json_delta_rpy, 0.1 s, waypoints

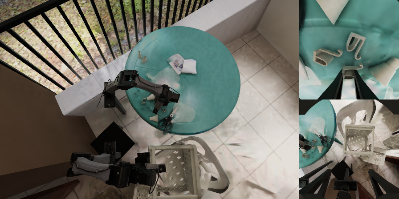R 274 -268 314, 44 3 -90, 3 -100 -2, 92. L 392 135 24, 1 0 -100, -83 55 0, 25. Camera 279 -166 1180, 2 27 -96, 100 -7 0

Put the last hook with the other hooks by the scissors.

{"right": {"position": {"x": -0.1, "y": 0.1, "z": 0.2}, "rotation": {"roll": 0.0, "pitch": 0.0, "yaw": -0.1}}, "left": {"position": {"x": -1.2, "y": 0.1, "z": -1.5}, "rotation": {"roll": 0.0, "pitch": 0.4, "yaw": -0.7}, "grip": 0.00}}
